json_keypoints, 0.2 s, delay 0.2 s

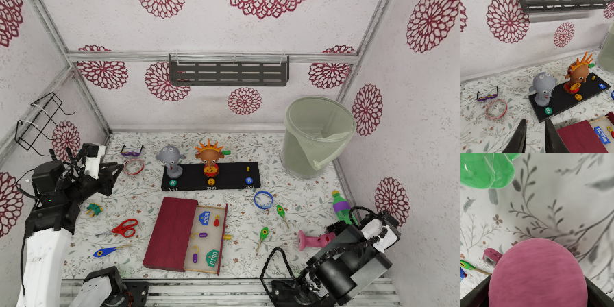R 144 -435 49, 25 19 -95, -89 -35 -30, 83. L 297 285 306, 86 -37 -34, -39 -92 1, 18. Camera -134 -58 887, 64 -1 -77, -1 -100 1
{"right": {"points": [113.8, -458.6, 163.1, 189.7, -417.5, 65.0, 98.0, -453.5, 33.5]}, "left": {"points": [193.5, 329.9, 346.8, 289.7, 267.5, 306.3, 304.8, 302.7, 306.0]}}

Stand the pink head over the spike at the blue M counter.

{"right": {"points": [114.1, -456.2, 187.4, 183.8, -414.9, 87.7, 102.5, -447.1, 59.8]}}
